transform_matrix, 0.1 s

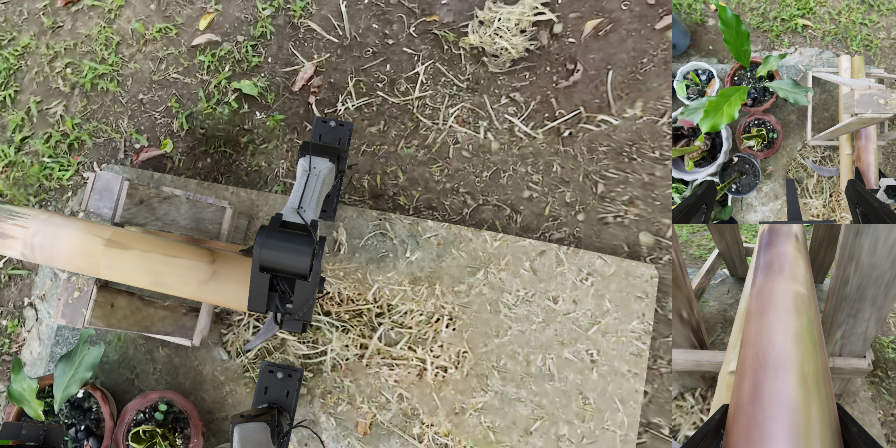R 140 -21 396, 84 -2 -54, 2 -100 7, 70. L 277 288 805, 47 -1 -88, -1 -100 0, 94. Camera -75 3 1472, 3 -15 -99, -98 -20 0
right matrix: 0.540 0.024 0.841 0.140 0.069 -0.998 -0.016 -0.021 0.839 0.066 -0.540 0.396; gripper: 0.070
left matrix: 0.883 -0.009 0.470 0.277 -0.007 -1.000 -0.007 0.288 0.470 0.003 -0.883 0.805; gripper: 0.094

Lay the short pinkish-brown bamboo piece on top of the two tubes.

right matrix: 0.520 0.014 0.854 0.148 -0.052 -0.997 0.048 -0.002 0.852 -0.070 -0.518 0.406; gripper: 0.029
left matrix: 0.883 -0.009 0.470 0.277 -0.006 -1.000 -0.008 0.288 0.470 0.004 -0.883 0.805; gripper: 0.095
